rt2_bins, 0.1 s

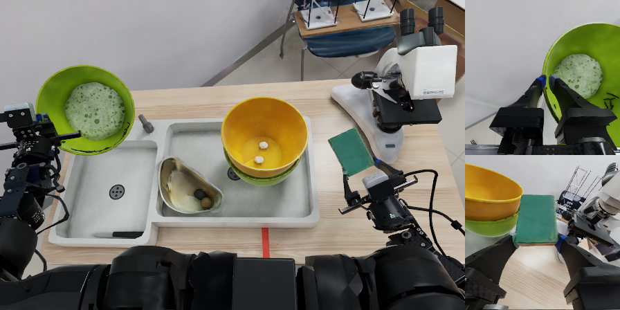R 279 -209 204, 94 28 -21, 34 -89 30, 55. L 362 506 319, 90 34 -27, 28 -93 -23, 6. Camera -4 10 864, 43 9 -90, 2 -100 -9

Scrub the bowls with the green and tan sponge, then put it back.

0 128 128 128 128 128 128 221 125 132 123 125 132 131 255
